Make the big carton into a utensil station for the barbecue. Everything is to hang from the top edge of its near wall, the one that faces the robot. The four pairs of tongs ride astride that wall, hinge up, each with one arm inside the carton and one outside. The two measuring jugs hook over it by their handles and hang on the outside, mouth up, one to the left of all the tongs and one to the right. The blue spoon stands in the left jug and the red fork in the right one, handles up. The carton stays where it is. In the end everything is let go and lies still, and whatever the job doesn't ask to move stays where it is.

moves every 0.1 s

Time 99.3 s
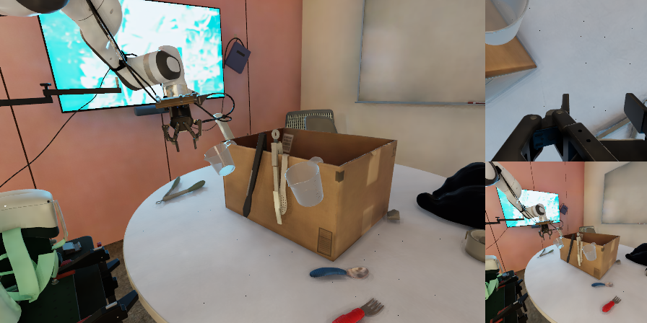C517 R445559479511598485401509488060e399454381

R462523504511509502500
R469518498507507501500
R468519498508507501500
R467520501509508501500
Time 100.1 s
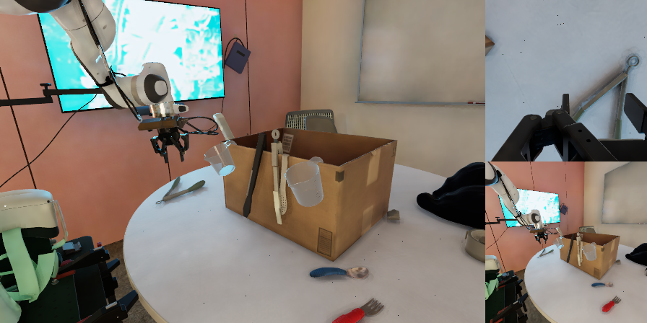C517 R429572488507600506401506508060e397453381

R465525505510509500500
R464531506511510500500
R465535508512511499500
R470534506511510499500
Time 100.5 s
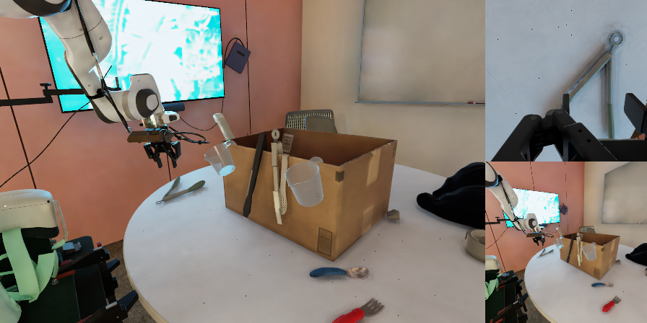C517 R420580494507598520402503521060e395454383

R474533504510510498500
R479529502508509497500
R483525500507507497500
R485521499506506497500
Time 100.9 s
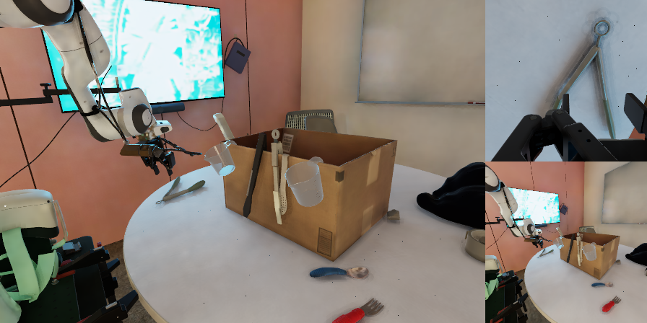C517 R415588498511595529406500533060e393457388

R488516497504504498500
R490514495503503498500
R492513494503503498500
R493513493503502497500
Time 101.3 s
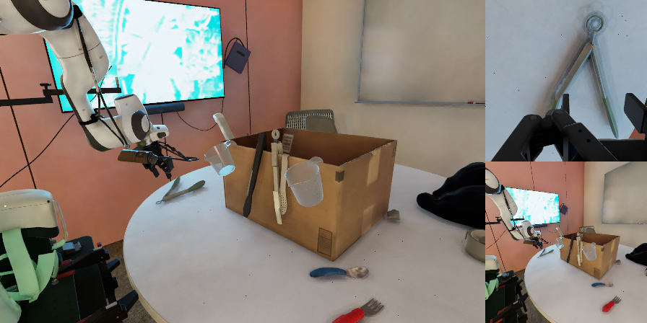C517 R414591500513593534408499539060e390459391

R492514492502502497500
R492514492502502498500
R491514493502502498500
R492511492
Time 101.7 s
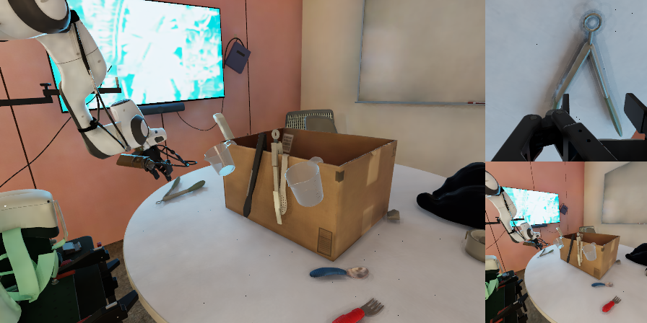C517 R413593501516592537409498542060e386461393

R493509491
R494506490
R495504490
R495504490
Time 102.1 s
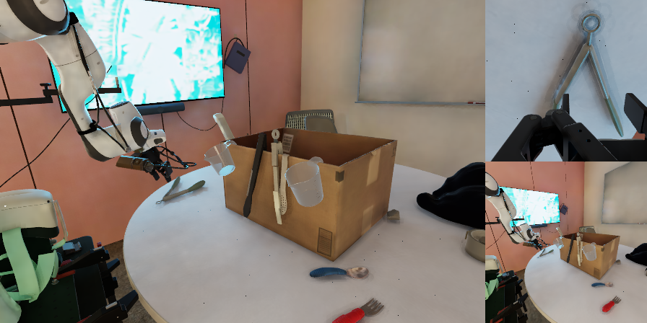C517 R413594501517591538410498544060e385462395

R494504490498498499500
R494504490
R496502493
R498499495
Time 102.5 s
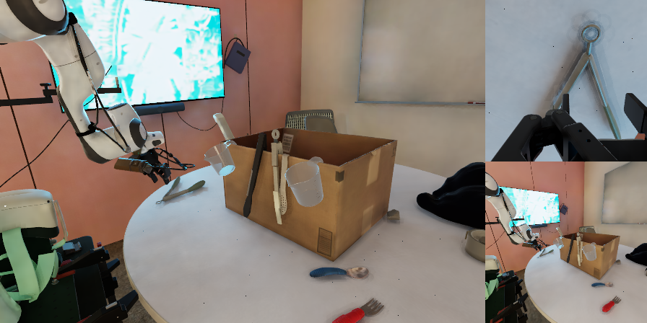C517 R411596499517591537409499542060e384462395

R500497497
R500496498
R500496499
R500497499
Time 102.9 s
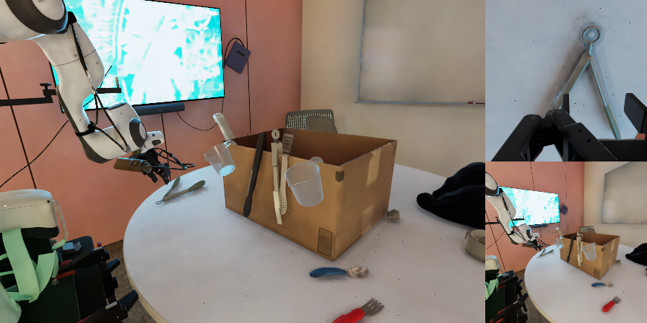C517 R412596498517591537409499542060e384461394

hold
hold
hold
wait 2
R502516503501500499500
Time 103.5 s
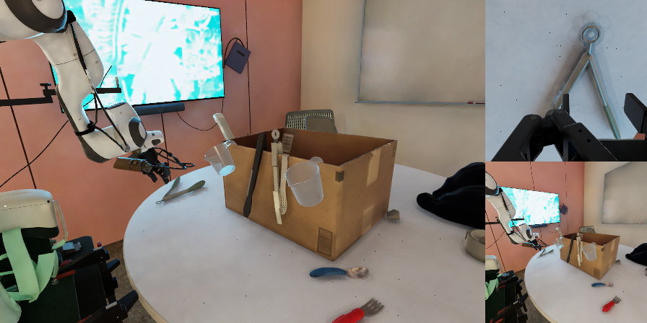C517 R411595498517591537409499542060e384461394

R504528505
R503531507
R503536510502500499500
R503534513
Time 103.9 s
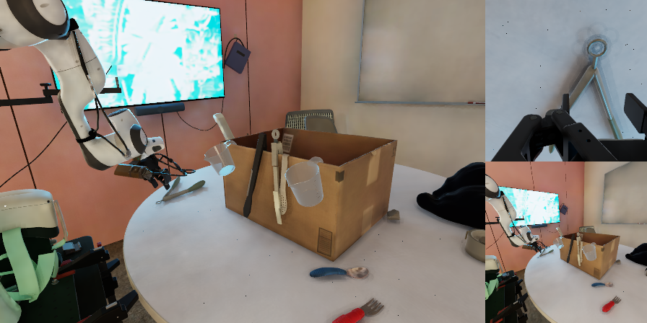C517 R412602497517591537410500543060e383464397

R504531516
R503528516
R503520516
R504518515
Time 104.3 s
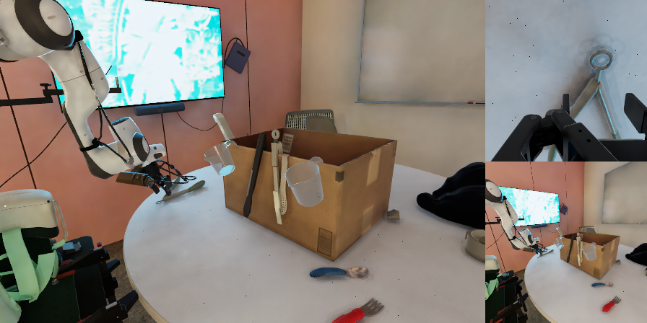C517 R412608498518591537409500543060e382469401

R503516514
R503516514
R503517513
R502517513
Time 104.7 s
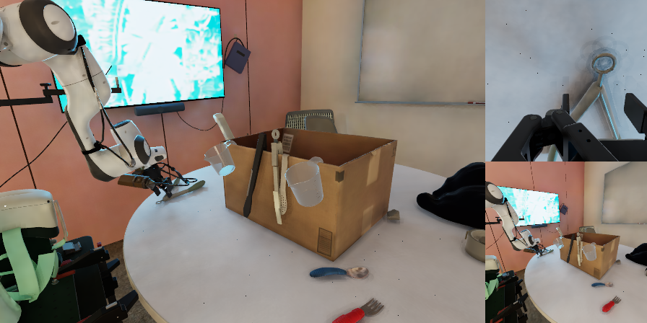C517 R413611498518591537409500542060e382471403

R503517513
R502515512
R502512512
R502509512
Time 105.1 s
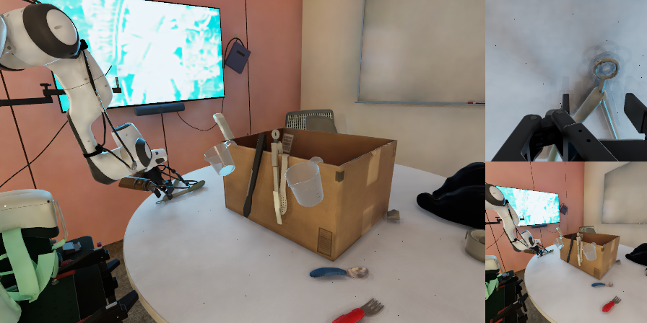C517 R413613499518591537409501542060e382473404

R502508511
R502507511
R502507510
R501507509
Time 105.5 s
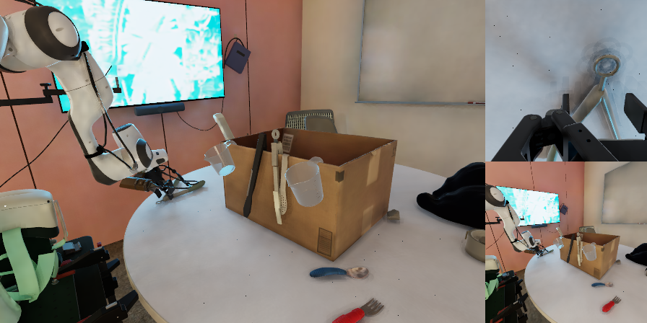C517 R413614500518591538409500542060e382474405

R501506506
R500503504
hold
hold
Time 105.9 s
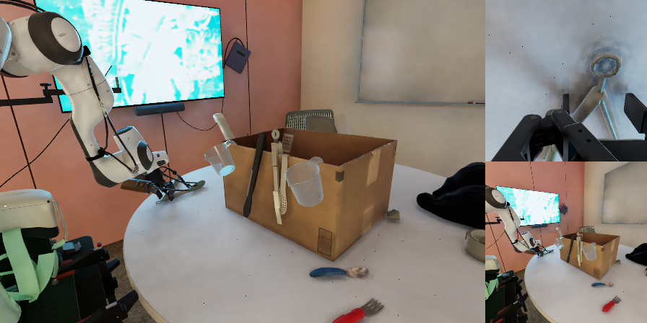C517 R413615502518590539410500543060e382476406

R501498499
R500498498
R500498498
R499499498
R499499498
R499499498
R499499498
R500499498
R500499498500499500460
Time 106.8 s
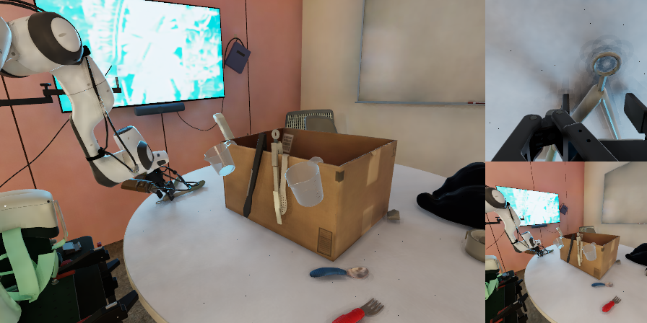C517 R413615502518590539410500543058e382476406

R500499498500499500460
R500499498500499500460
R500499497500500500460
R500499497500500500464
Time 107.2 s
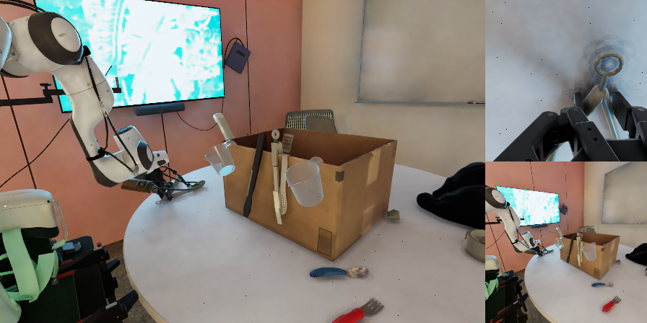C517 R413615502518590539409500542037e382476406

R500499497500500500464
R500499498500500500464
hold
hold
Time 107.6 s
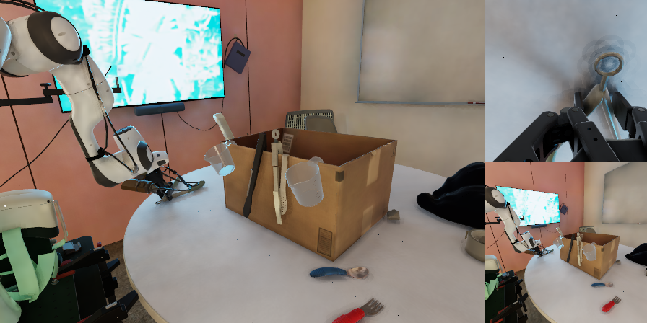C517 R413615501518590539409500542037e382476406

hold
hold
R501482500498500499490
R502464499496499499490
R509445493491497497490
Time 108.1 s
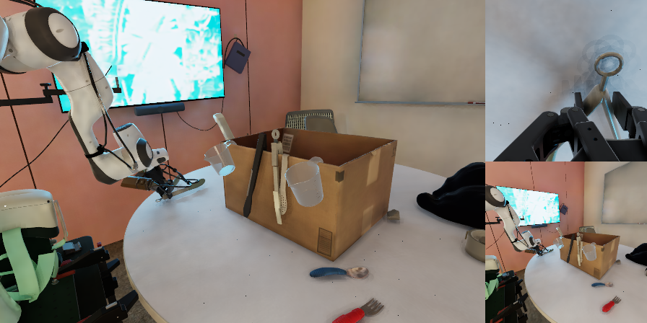C517 R414611502519591537409502541037e383473404

R516431487487495497490
R524425480486493497490
R530424476486492498490
R533428472486491499490
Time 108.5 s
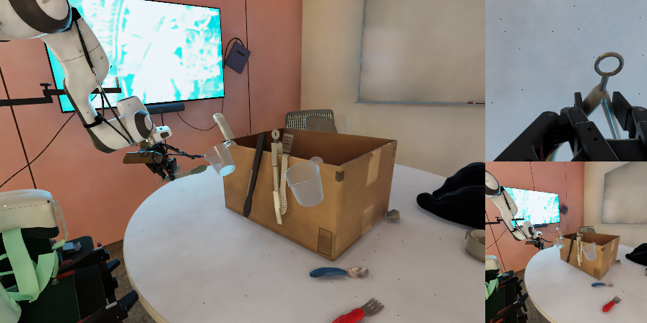C517 R421590498520594526407510535037e388460392

R534432472486490499490
R534435472487489499490
R535437474487488500490
R537437476487488500490
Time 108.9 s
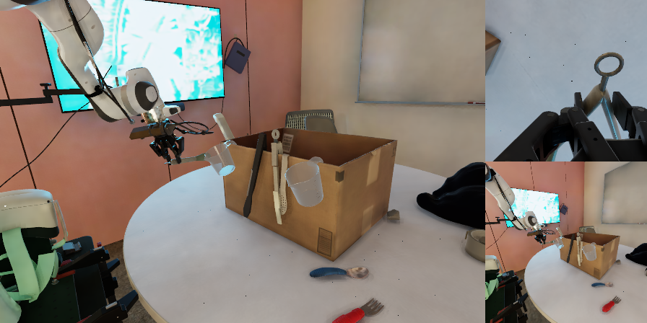C517 R431571489519597515404515522036e391450379

R539437478487488500490
R542437481487487499490
R543438482487487499490
R545439482487487499490
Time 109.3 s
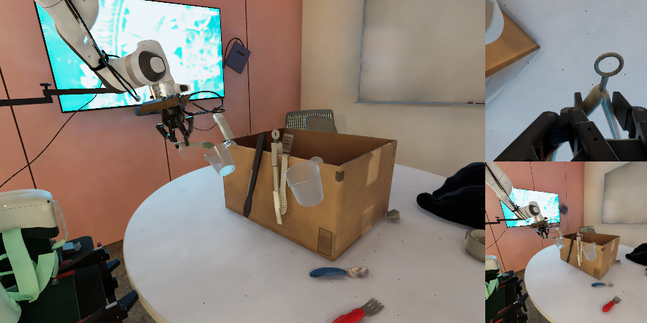C517 R443553480519598504402518506036e391446372

R547440482487487499490
R549441482486487499490
R551442482486487499490
R553443481485487498490
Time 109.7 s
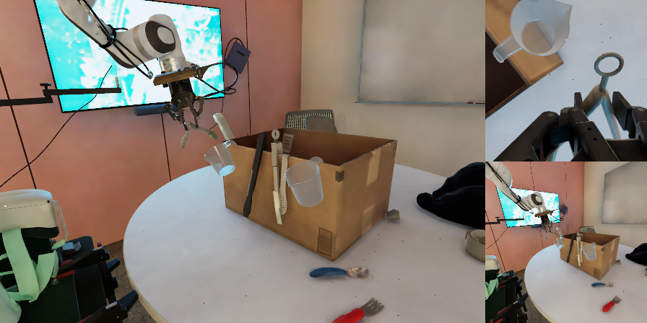C517 R455536472519598493402518488036e392445369

R557443481484487496490
R561444480483487494490
R563446481483487494490
R565449481482488493490
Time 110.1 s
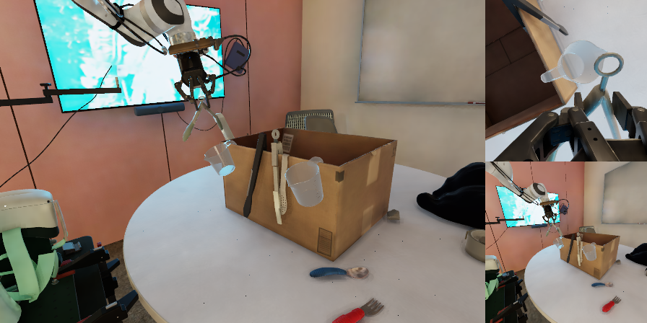C517 R468518463524595480406517470036e394446370

R567450481481488492490
R568452481479488491490
R567453481479488491490
R565456482478489490490
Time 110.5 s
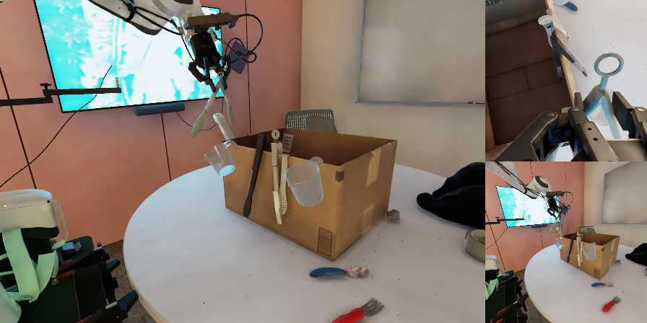C517 R482506455533589468413516454036e397449374

R562458482478490489490
R557464484478492488490
R552468486478493487490
R540477491481495488490
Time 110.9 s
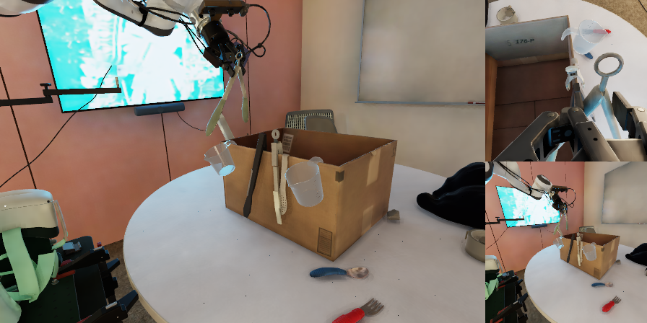C517 R498495447547575453421511439036e401453379

R530483495484497489490
R523487498487499490490
R520488498489499490490
R518489499492500491490
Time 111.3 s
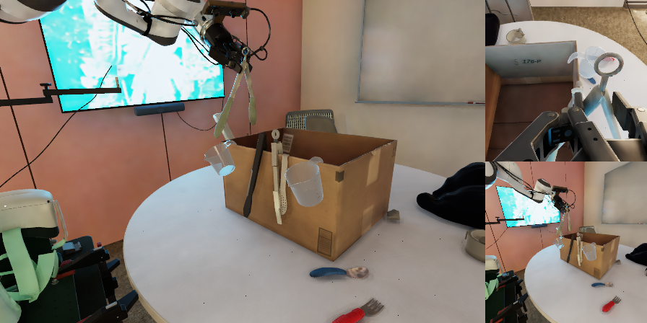C517 R502493446554565446425508434036e401455382

R516492498490500490490
R515495498488500489490
R513496498490501491490
R511497499493501493490
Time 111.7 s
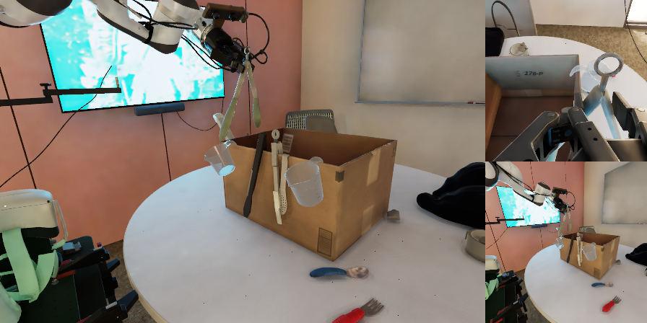C517 R504493445558558442427506432036e401456383

R510495499496502494490
R510492498498502494490
R509492498498502495490
R509492498498502495490
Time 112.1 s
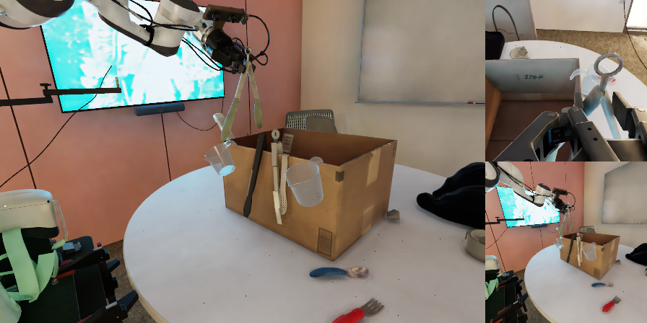C517 R505492445559555441427505432036e401457384

R507494500499502496490
R505497502500502497490
R503499503
R502500503
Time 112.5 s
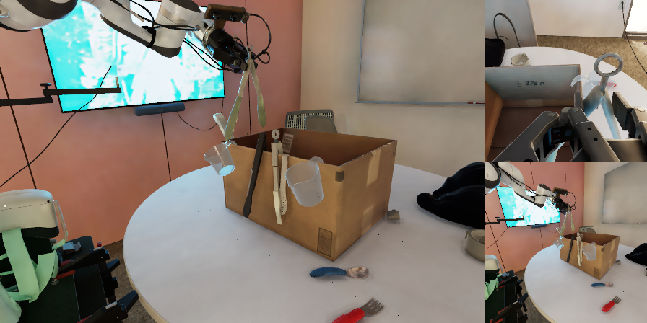C517 R506491445560553440426506433036e401458385

R501500502
hold
hold
hold
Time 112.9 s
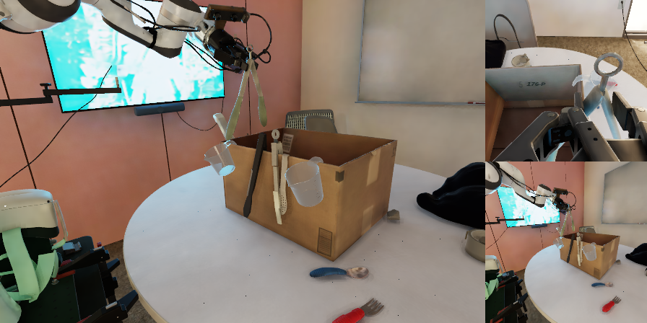C517 R506491445559553439426507433036e402459386

hold
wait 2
R498515500499500499490
R496530500498500498490
R496533500498499497490
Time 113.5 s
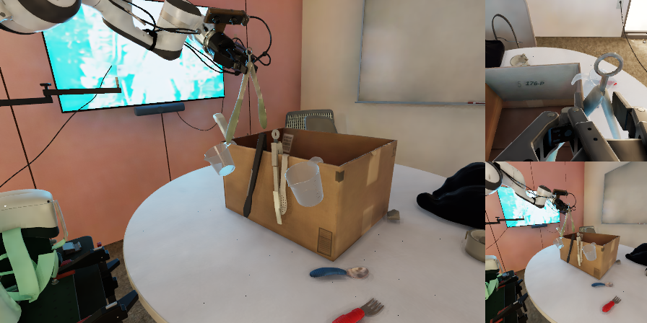C517 R506493445559552439425508434036e402459386

R496541501498499498490
R497544502
R498547502
R499536501
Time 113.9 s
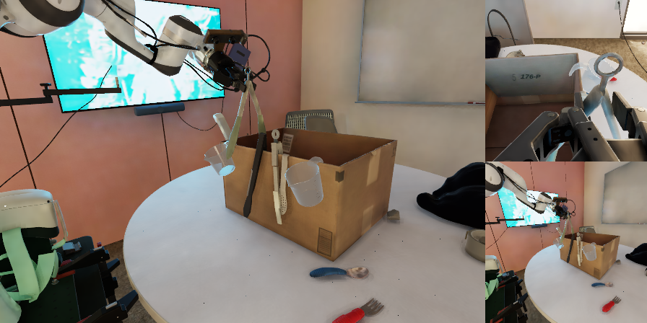C517 R504507446559550437425507435036e402460388

R498538501
R497540501
R496546502501497500490
R496537502
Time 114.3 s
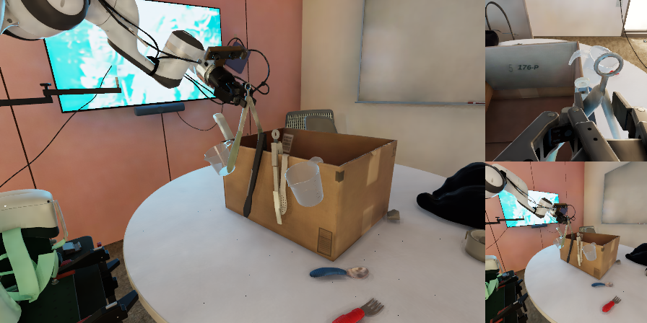C517 R504518447560549437425507434036e402462389

R496539502
R496541502
R496546502
R496537502
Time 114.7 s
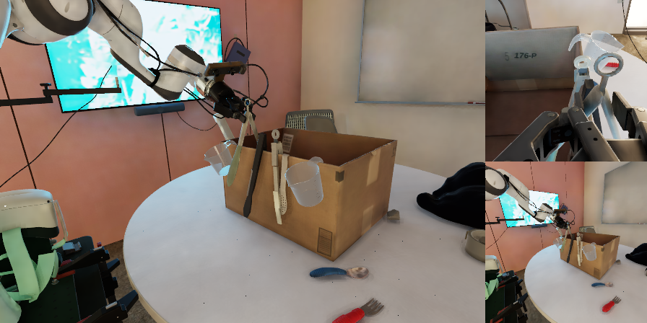C517 R503530448560549437425507434036e403464391

R496536502
R496532502
R496531502
R496528501
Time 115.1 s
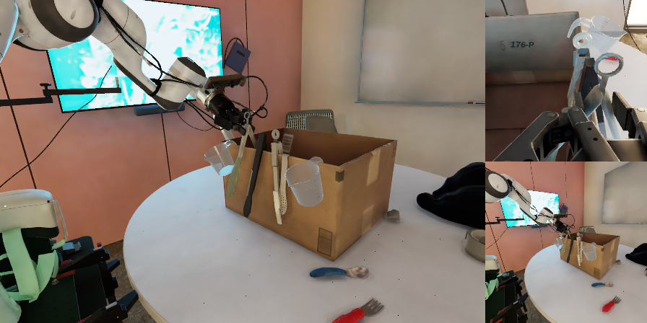C517 R503539448561549437425507434036e404466393

R497522501
R497518501
R497516501
R497515501
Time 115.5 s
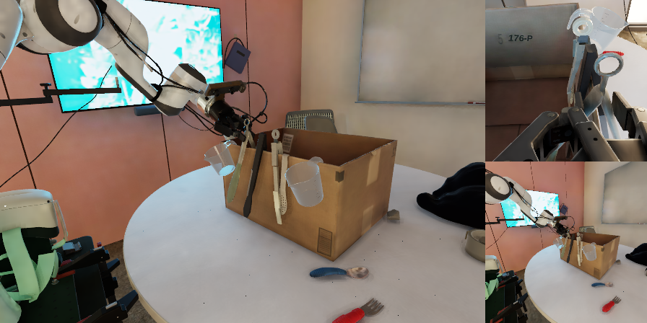C517 R502543449561549437425507434036e404468394

R497515500
R497515500
R497515500
R497514500
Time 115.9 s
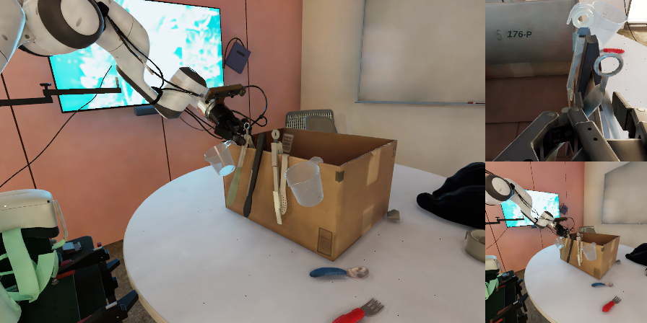C517 R502546449561549437425507434036e405469394

R497511500502499501520
R497509500502499501520
R497507500502499501520
R497506500502498501513
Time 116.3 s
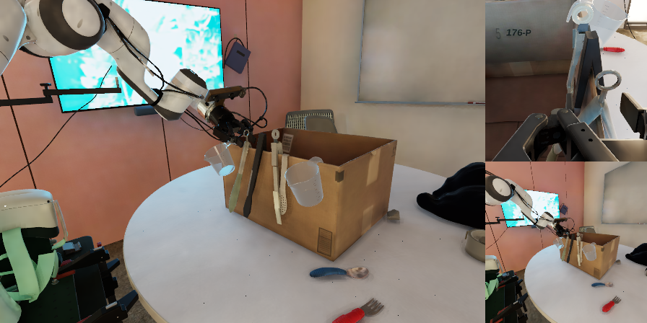C517 R502547449561549437425508434053e405469395

R497506500
R497506499
R497505498
R497502497
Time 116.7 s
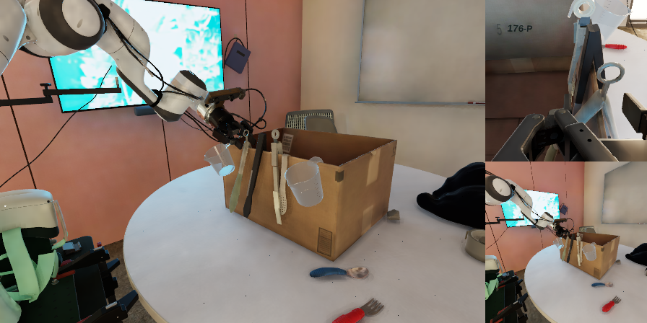C517 R502549450561550438426508433057e405469395

R498499497
R499497497
R500497498
R501498498
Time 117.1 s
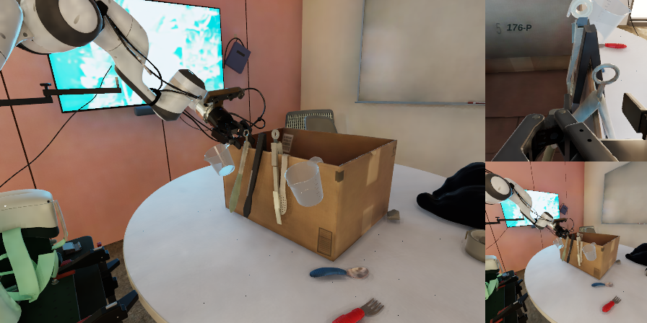C517 R501548449561550439426508433057e404468394

hold
hold
R501502501
R500502501
R500501502
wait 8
R498490505
R495479508
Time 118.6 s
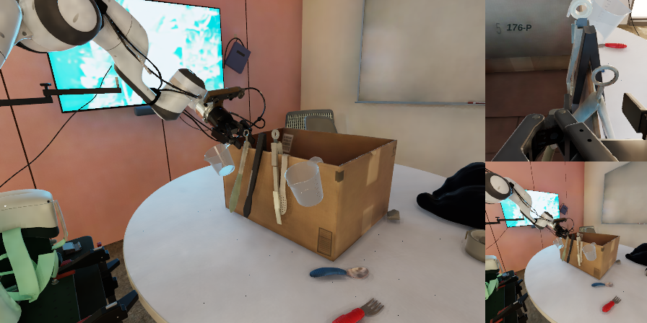C517 R501548449561551439426508433057e404467393

R492465510500497499500
R488453508499494499500
R489451497499487498500
R491453485500481497500
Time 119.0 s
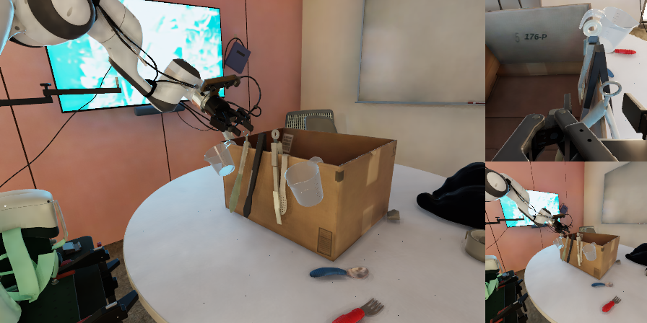C517 R501539453566549443430512429057e402465392

R494464467500476498500
R495474452500474498500
R496487439500475500500
R495497433500478501500
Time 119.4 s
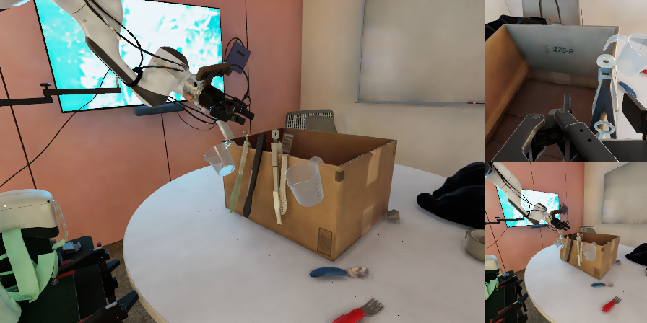C517 R504529446581545463453515413057e396449375

R493503434501481501500
R492510437501483501500
R492515441500485501500
R493518443500486502500
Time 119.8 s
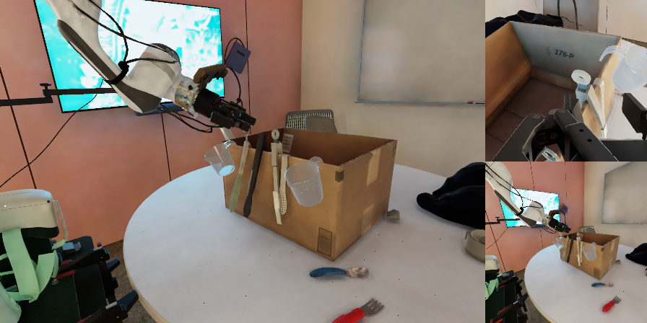C517 R506531431587544478469515406057e392441359

R492513457501491502500
R494515459501492502500
R496517461500492502500
R498522458500491501500
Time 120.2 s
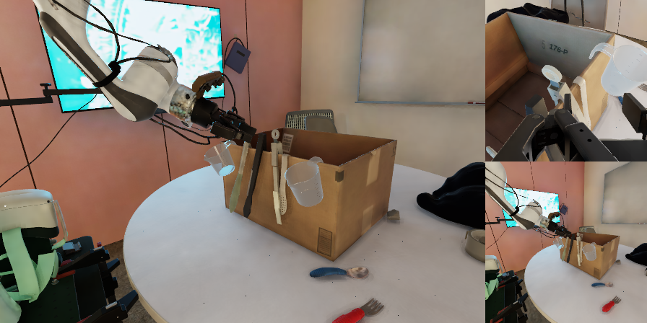C517 R506537420588545486478514403057e390439352

R498517464500494502500
R499520465500495502500
R500522467500495502500
R502526464500495501500
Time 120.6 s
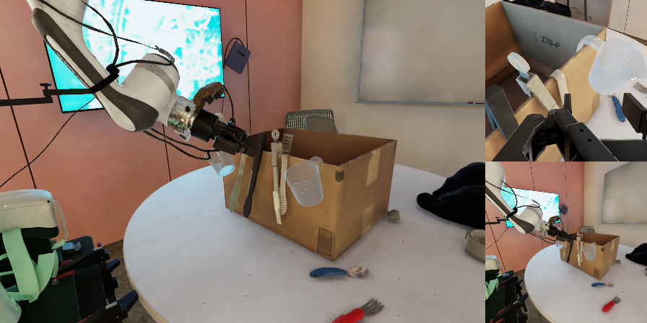C517 R507543412589545491483512402057e390439350

R502521470500496502500
R504524471500497502500
R508528474499497502500
R511534472499497502500
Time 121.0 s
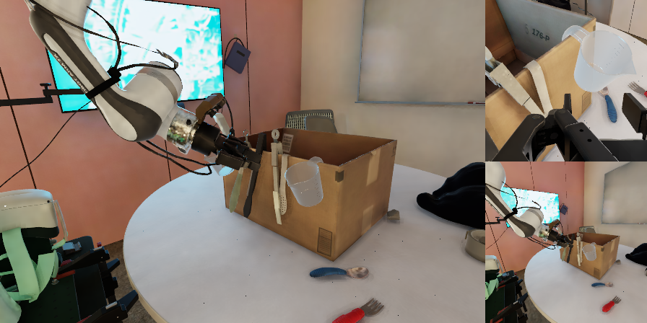C517 R509551403589545495489511401057e393439349

R509529477499498502500
R512531478499498502500
R514532479498498502500
R518536478498498502500
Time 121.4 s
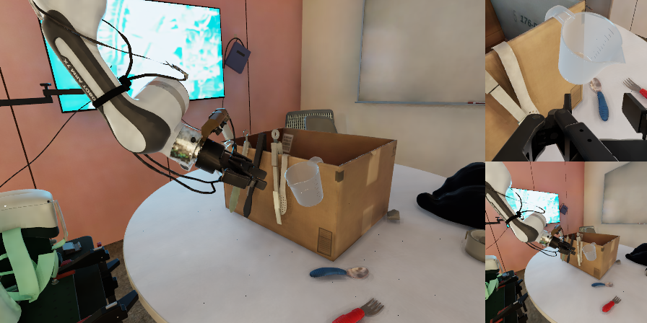C517 R512559397589546496491508401057e397441352

R517528483
R521530484499499503500
R525531485498498503500
R529535483498498502500
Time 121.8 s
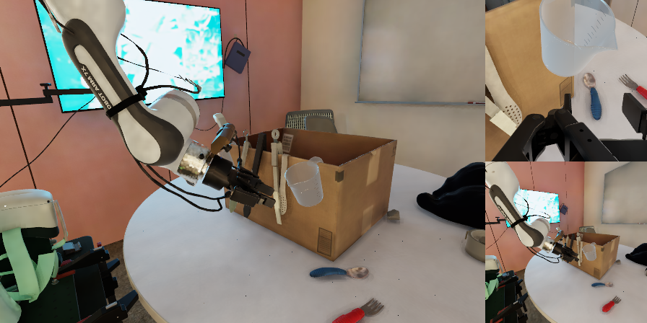C517 R517569390588547497494505400057e404444357

R524528486
R526530488498499502500
R527530490498499503500
R528530490498499503500
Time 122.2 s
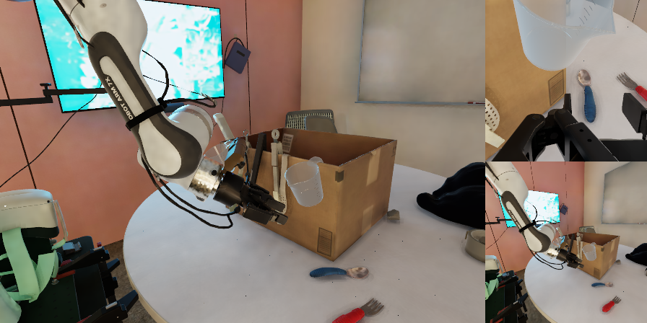C517 R522577387588548497495503400057e411449361

R527527490
R524525492499499502500
R520521495
R517518497500498502500
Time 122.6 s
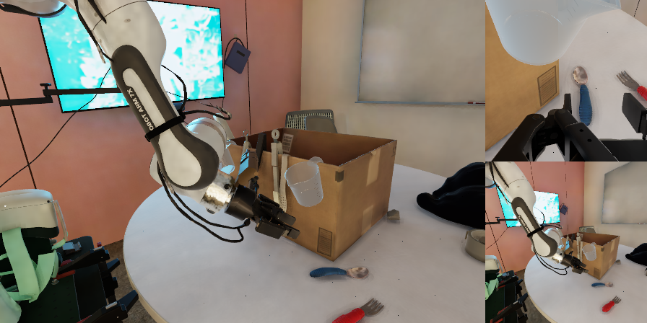C517 R528585384587549497496501400057e418454365

R514514498
R512511499
R511509499500499502500
R510509500
